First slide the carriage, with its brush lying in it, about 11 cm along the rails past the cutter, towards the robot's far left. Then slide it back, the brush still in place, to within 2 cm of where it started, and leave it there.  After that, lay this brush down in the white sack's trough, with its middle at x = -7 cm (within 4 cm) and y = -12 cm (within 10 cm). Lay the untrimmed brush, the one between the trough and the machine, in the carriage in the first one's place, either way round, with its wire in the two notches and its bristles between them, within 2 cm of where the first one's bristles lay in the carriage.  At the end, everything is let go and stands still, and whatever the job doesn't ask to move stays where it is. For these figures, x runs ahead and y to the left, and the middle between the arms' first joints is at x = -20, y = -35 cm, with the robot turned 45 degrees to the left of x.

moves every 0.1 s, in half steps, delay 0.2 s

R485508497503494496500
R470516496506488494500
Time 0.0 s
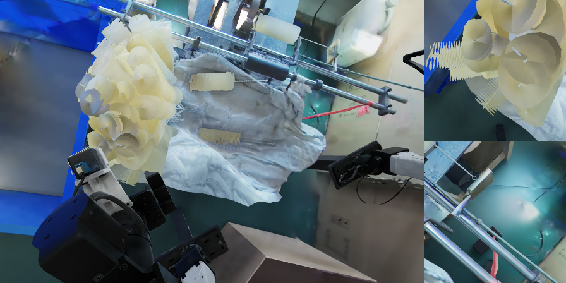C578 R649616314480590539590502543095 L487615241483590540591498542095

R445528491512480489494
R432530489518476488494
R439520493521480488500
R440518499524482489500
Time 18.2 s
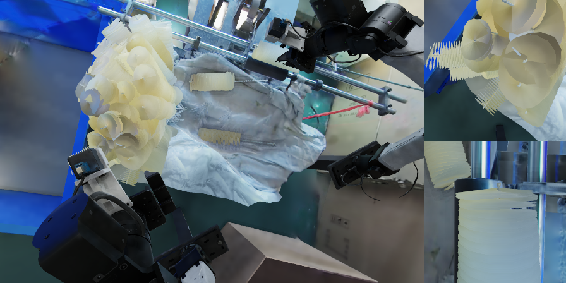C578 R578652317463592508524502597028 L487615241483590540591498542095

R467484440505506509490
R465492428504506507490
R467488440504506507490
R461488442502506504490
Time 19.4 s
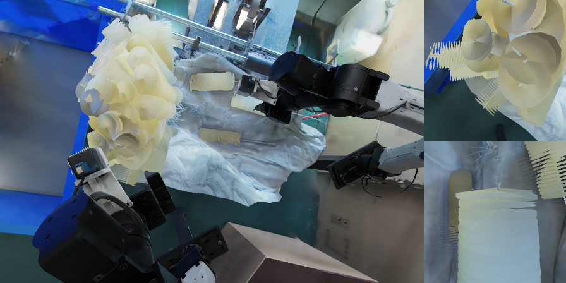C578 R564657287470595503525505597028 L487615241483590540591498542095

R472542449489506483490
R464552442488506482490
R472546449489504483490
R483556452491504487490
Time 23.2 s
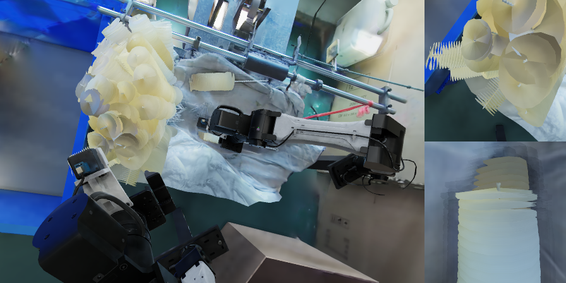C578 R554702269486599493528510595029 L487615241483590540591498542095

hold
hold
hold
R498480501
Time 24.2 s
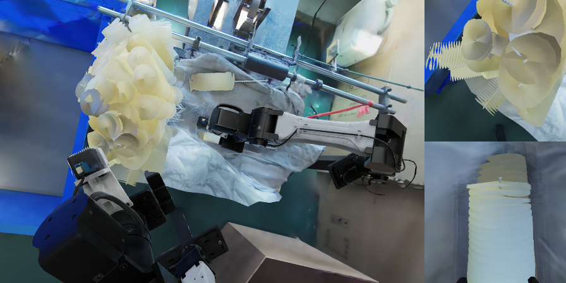C578 R554696269488599493528510595040 L487615241483590540591498542095

R512336525
R520370544510494501506
R527400561520486503506
R531432581528480505510
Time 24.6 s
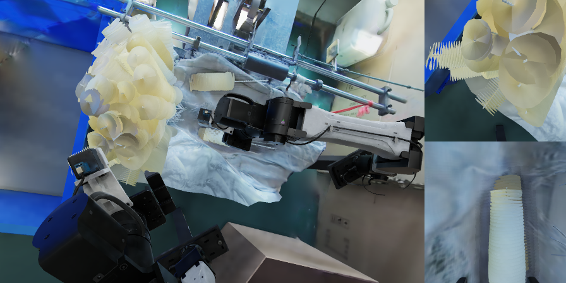C578 R549672271482598494527511596041 L487615241483590540591498542095

R520440594535474510507
R510444577530478513500
R503452580532478517507
R500460580532478517507
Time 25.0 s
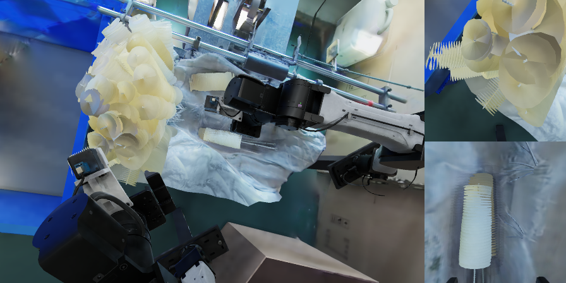C578 R553665281482598501520503598052 L487615241483590540591498542095

R498464583532478517500
R495462583530480518506
R494460572528482519506
R494458556526484518500
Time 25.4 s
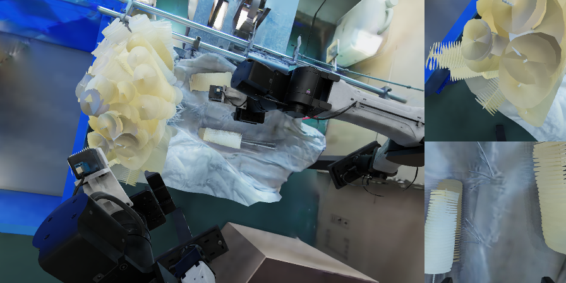C578 R553664291478597509511493599059 L487615241483590540591498542095

R493456545522488515500
R493454541519490514500
R494456540517492514500
R498458538517494514500
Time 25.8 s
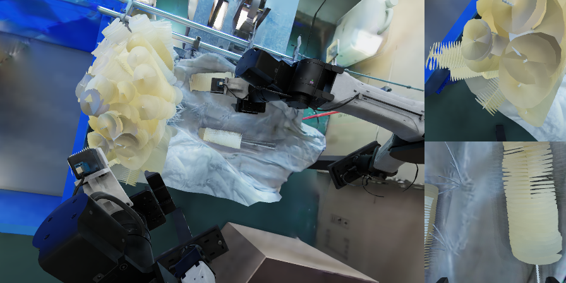C578 R553665298473595515505486599063 L487615241483590540591498542095

R500460537517494514500
R500460534516494512500
R499458530516494512500
R497456524513496511500
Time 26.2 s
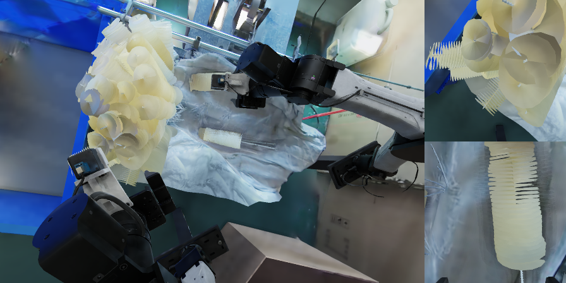C578 R553664301471594517502483598063 L487615241483590540591498542095

R499458519512498509500
R500458516510500510500
R500458516509500509500
R501458515509500509500
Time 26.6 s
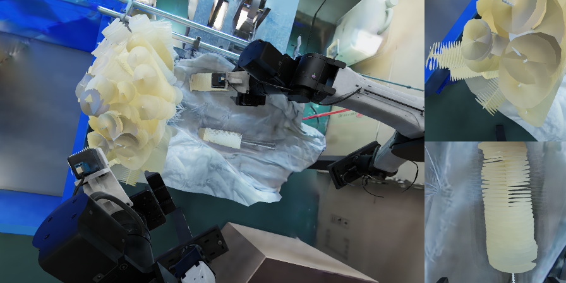C578 R552664303470593518501481598063 L487615241483590540591498542095

R501464513509500509500
R501476511506500506500
R501492506
R501508502
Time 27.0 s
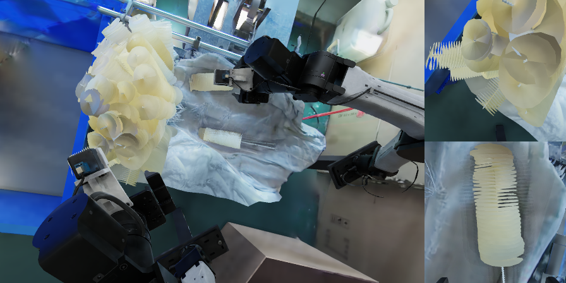C578 R552659304466591522501477597063 L487615241483590540591498542095

R502512499
R501512497
R501510497
R501510497
R499510498
R499510498
R499510498
R499510498
R487524501
R475540505499502498500
R456558508499504498491
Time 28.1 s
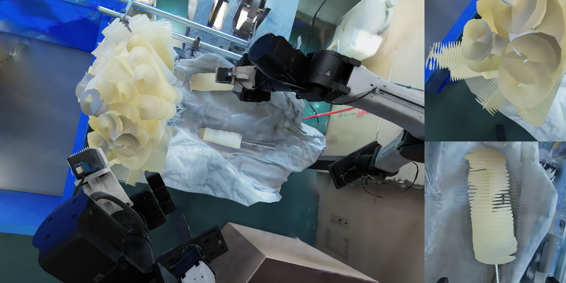C578 R552658305465591523502476597063 L487615241483590540591498542095

R441562514501506502491
R434552516503506505495
R446528509504504507500
R456520508503504510500
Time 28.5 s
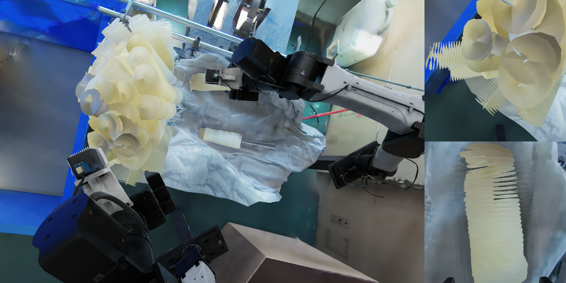C578 R548670307469593521502478598055 L487615241483590540591498542095

R466516509503504510500
R467520511502504508500
R473522508503502505500
R477520508
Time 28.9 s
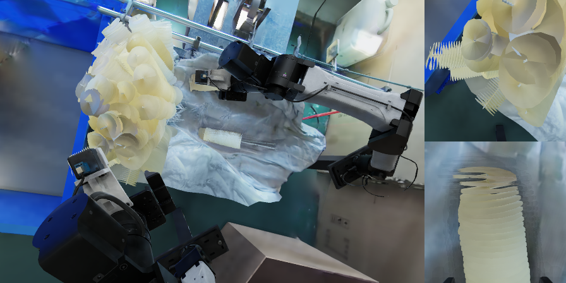C578 R544675308468592522503477597055 L487615241483590540591498542095

R480512509503502505500
R482508508501502506500
R483508507501502506500
R486510508
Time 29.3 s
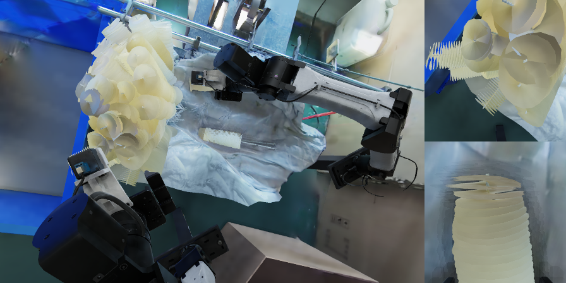C578 R542680309468592523503477597055 L487615241483590540591498542095

R485512506
R488518507
R490516503
R492512502
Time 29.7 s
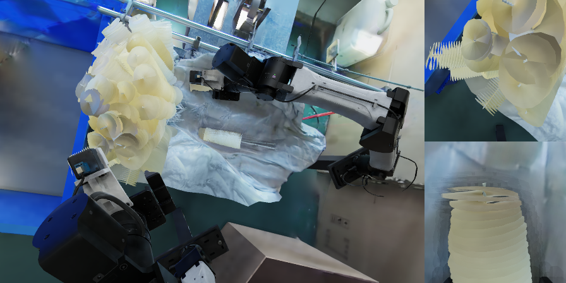C578 R541681309467591523504477597055 L487615241483590540591498542095

R493504499
R493504499
R493504499
R494504501
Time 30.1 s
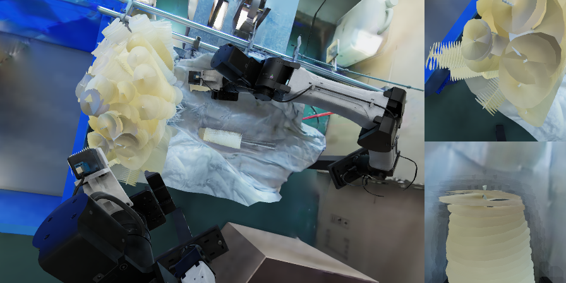C578 R540682310467591523504476597055 L487615241483590540591498542095

R496504500
R496504500
R496504500
R498504501
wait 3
